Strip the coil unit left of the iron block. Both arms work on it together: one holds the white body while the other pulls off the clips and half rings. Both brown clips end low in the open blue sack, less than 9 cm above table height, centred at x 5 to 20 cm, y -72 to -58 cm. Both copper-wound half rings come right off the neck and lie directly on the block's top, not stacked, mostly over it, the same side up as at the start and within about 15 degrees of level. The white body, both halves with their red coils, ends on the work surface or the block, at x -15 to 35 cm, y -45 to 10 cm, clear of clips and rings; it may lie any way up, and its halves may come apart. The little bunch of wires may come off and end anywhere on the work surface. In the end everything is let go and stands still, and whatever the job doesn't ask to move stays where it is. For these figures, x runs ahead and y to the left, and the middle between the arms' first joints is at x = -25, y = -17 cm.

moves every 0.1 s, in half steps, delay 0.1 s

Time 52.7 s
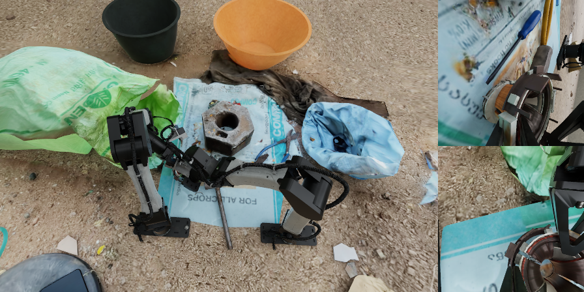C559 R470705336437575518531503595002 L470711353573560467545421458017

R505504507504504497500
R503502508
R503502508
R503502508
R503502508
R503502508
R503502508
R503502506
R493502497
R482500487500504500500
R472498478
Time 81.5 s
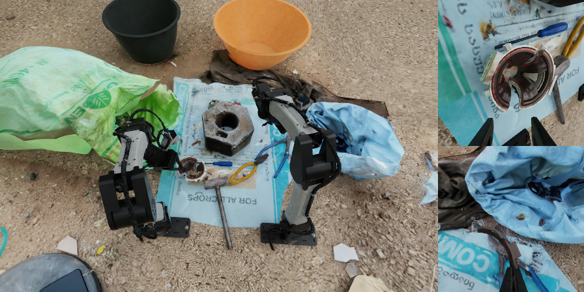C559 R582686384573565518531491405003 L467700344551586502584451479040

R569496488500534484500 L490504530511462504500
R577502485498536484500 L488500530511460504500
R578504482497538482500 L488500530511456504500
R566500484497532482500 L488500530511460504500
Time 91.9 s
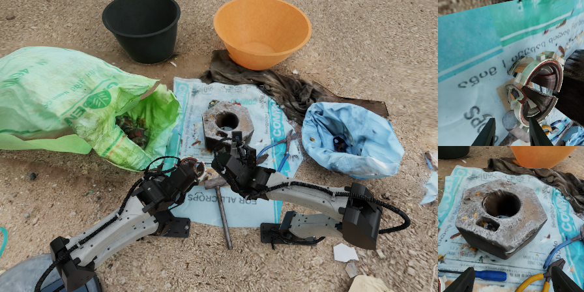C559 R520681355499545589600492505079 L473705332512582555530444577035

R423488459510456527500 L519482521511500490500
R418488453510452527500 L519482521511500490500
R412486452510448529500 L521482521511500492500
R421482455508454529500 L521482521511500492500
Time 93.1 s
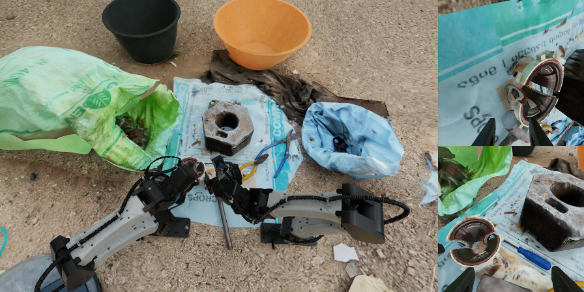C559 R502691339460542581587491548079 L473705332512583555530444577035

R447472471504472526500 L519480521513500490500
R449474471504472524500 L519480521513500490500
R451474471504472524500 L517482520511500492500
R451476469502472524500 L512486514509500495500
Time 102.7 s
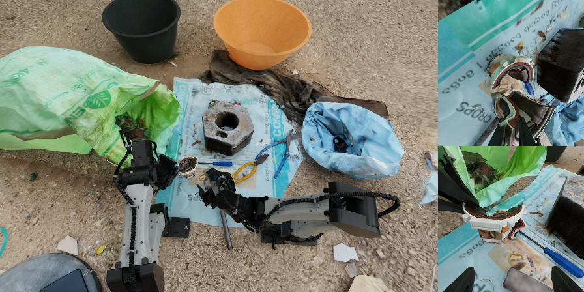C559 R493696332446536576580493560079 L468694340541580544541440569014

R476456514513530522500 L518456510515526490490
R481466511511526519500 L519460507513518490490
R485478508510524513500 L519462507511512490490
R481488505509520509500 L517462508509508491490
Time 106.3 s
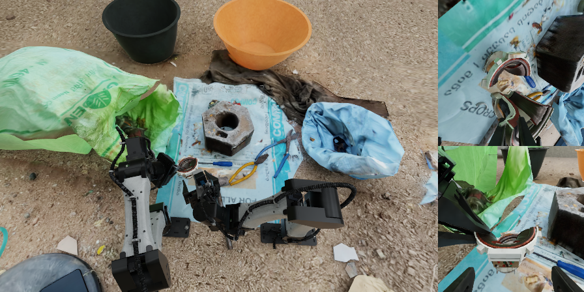C559 R484691332458521588590501543079 L469693340545579542548439563014

R492514517507494503500 L514466510506504489490
R498516514506494501500 L514466512506502489490
R496518513506492499500 L516464512509504491490
R494520511506490499500 L516464512509502491490
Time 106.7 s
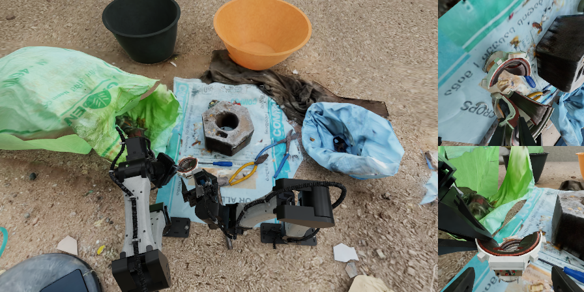C559 R482691334456516588590504544079 L469693339545579542548439563014

R494520511504492499500 L514464512509502491490
R497518507502492498500 L514466512509502491490
R498516502501494496500 L514466512506502489490
R500516500501494494500 L514466512506502489490
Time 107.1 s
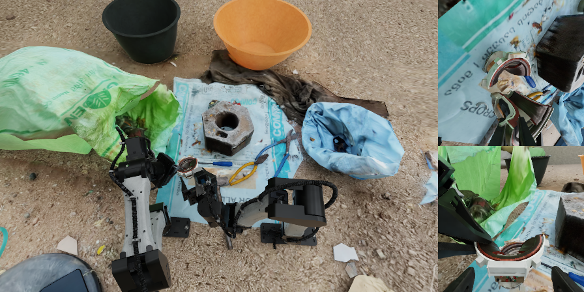C559 R481691336454513588589506546079 L469693339545579542548439563014

R502518502501496492500 L514466512506502489490
R504522501501496490500 L516464512509502491490
R504524501501498490500 L516464512509504491490
R504524501501498490500 L514470510507502491490
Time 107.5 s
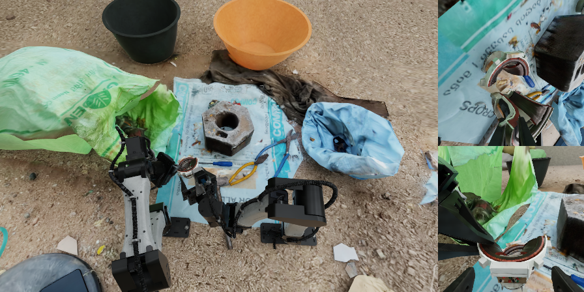C559 R481691336453512587588507546079 L469691340545578543548438562014

R504524501499498490500 L513476508505502491490
R504524501499496490500 L511476506505502491490
R504524501499496490500 L511476506505502491490
R506524501499498490500 L511476506505502491490
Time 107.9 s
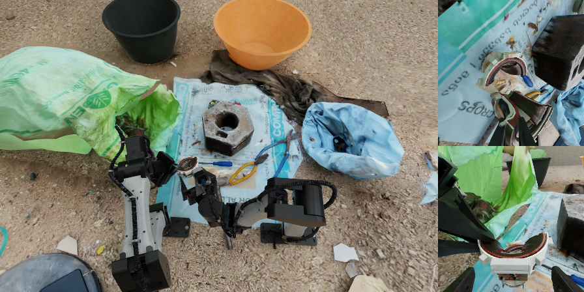C559 R481691336453512587588507547079 L469691340546578543548438562014

R506524501501498490500 L513478506505502491490
R506524501501498490500 L511478506505502491490
R504524501499498490500 L509482505503502493490
R504524501498498488500 L509484505503500493490
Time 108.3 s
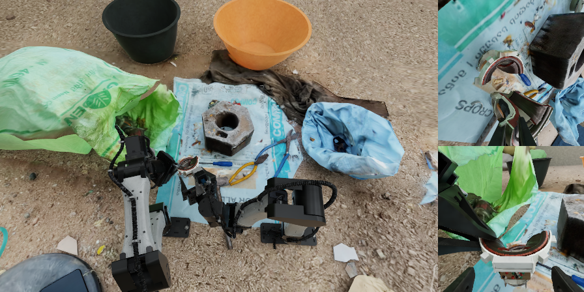C559 R481691336453512587588507547079 L469690340547577544547436561014

R504524501498498488500 L507486505
R504524501498496488500 L507486505
R504524501498496488500 L507486505
R504524501498498488500 L507486505
R506524501500498488500 L507486505
R506524501500498488500 L507486505
R506524501498498488500 L507486505
R504524501498498488500 L505488503
R504524501498498488500 L504494501
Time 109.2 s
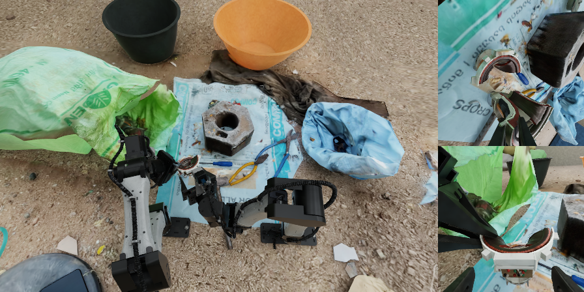C559 R481691336453512587588507547079 L470689341548576544546435560014

R504524501498498488500 L502498502
R504524501498496488500
R504524501498496488500
R502528512501500490500
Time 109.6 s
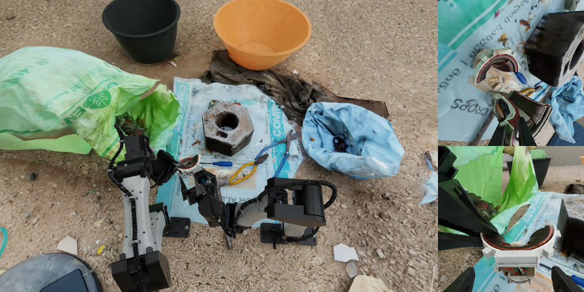C559 R481691336453512587588507547079 L470688341549575545546435560014

R497530521502502490500
R492530529502502490500
R484518531505502495500
R478498530
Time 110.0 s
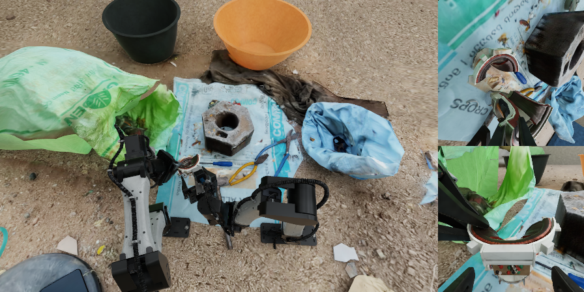C559 R482696339456514589590502544079 L470688341549575544545435560014

R476488526
R477486524
R482490515
R482494513
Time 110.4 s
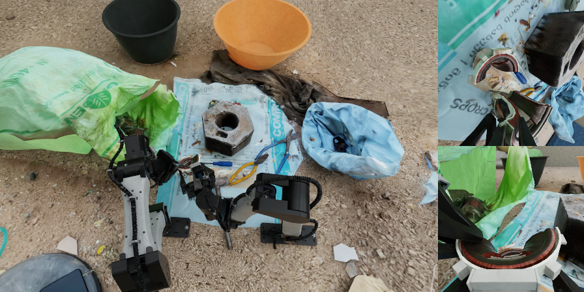C559 R480695343456512589590503544079 L470688341549575544545435561014

R482496515
R481496519
R481498519
R484500513
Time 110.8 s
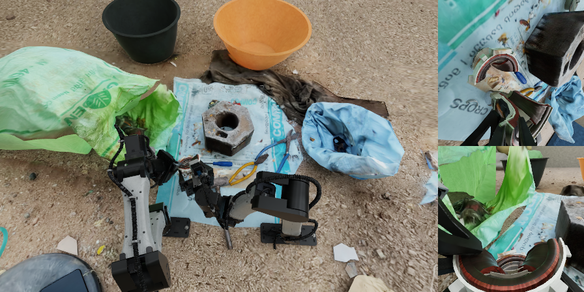C559 R479694345456512589590504544079 L470688341549575544545435560014

R487502506
R489502506
R489502506
R489500506
R489502506
R489502506
R491502505
R491502505
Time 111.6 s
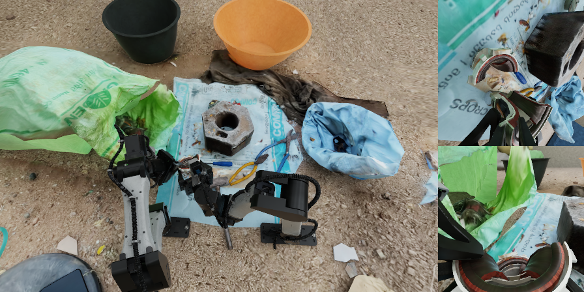C559 R478693345455512589589504545079 L470688341549575545545434560014

R491502505
R491502505
R491502505
R492502503
R496502503
hold
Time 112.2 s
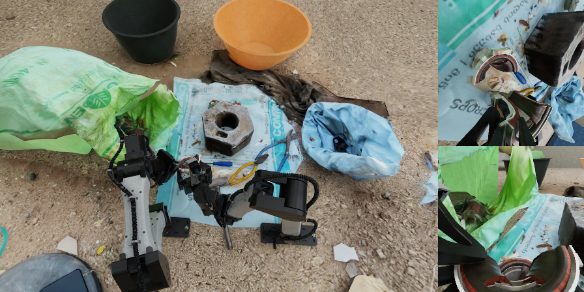C559 R477693346455511589589503545079 L470688341549575545545434560014

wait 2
R500502500500500498494
R498502500500500498494
R500502500500500498488
R498500500498500500488
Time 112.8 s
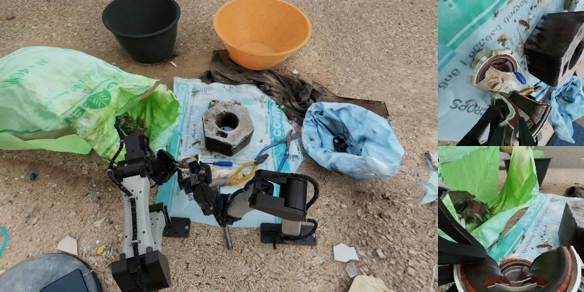C559 R477694346455512589589502545071 L470688341549575545545434560014

R498498498498500502488
R497498496498498502488
R497498496498498502494
R497498496498498502494
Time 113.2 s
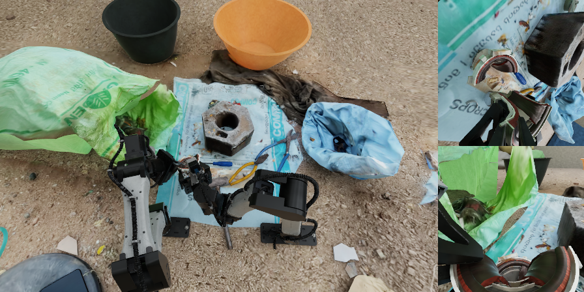C559 R477694346455512589589501545069 L470688341549575545545434560013

R497498496498498502494
R497498496498498502504
R497498496
R497498496
R497498496
R497498496
hold
R504498487498500500500
R511498476496500499500
R519496467
